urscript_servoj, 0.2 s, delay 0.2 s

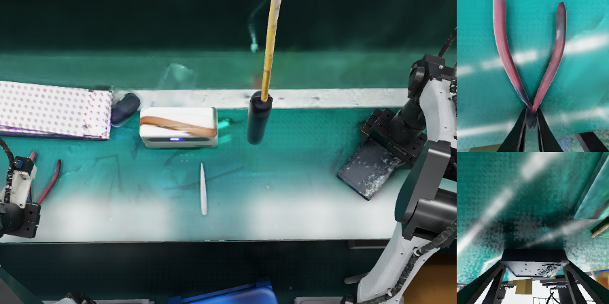R joints -17 126 92 -74 -7 20, 330 -333 18, -24 20 -95, -62 -78 -1, 85. L joints 40 87 41 -37 9 50, 212 391 14, 21 -3 -98, -19 -98 -1, 17. Camera 60 -12 1054, 26 0 -97, -1 -100 0
servoj([-0.2976, 2.1922, 1.6035, -1.2833, -0.1169, 0.3547]) # right
rq_move(23) # right
servoj([0.6915, 1.5147, 0.7235, -0.6409, 0.1592, 0.8706]) # left
rq_move(209) # left

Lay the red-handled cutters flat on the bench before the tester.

servoj([-0.2945, 2.1616, 1.6362, -1.3404, -0.1134, 0.3592]) # right
rq_move(134) # right
servoj([0.6862, 1.4632, 0.7948, -0.7757, 0.1673, 0.9207]) # left
rq_move(255) # left
